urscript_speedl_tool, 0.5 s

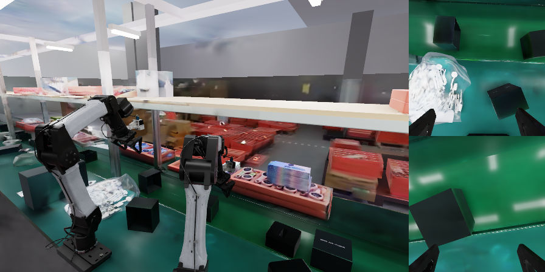R 63 443 824, 14 95 27, 70 10 -70, 95. L -325 279 894, 23 89 41, 86 2 -52, 95. Camera 593, 0 24 97, 100 0 0

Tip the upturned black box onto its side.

speedl(in_tool([-0.022, -0.130, 0.052, -0.17, 0.00, -0.47]), a=5) # right
rq_move(0) # right
speedl(in_tool([0.000, 0.000, 0.000, 0.00, 0.00, 0.00]), a=5) # left
rq_move(0) # left
